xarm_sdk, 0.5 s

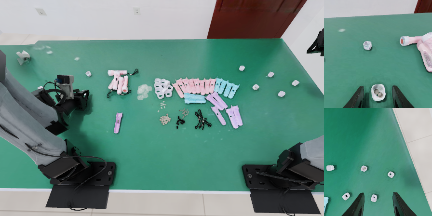R 393 -501 176, 46 -14 -88, -30 -95 -1, 43. L 325 411 24, 93 -10 -36, -11 -99 -1, 43. Camera -68 43 522, 53 3 -85, 2 -100 -2
right.set_servo_cartesian([393.4, -500.9, 176.4, -179.6, -28.9, -17.8])
right.set_gripper_position(399)
left.set_servo_cartesian([325.0, 411.0, 24.4, -178.5, -69.1, -7.7])
left.set_gripper_position(398)

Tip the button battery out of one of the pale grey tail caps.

right.set_servo_cartesian([393.3, -500.8, 176.2, -179.7, -28.9, -17.7])
left.set_servo_cartesian([329.1, 410.4, 16.5, -180.7, -71.3, -5.9])
left.set_gripper_position(394)
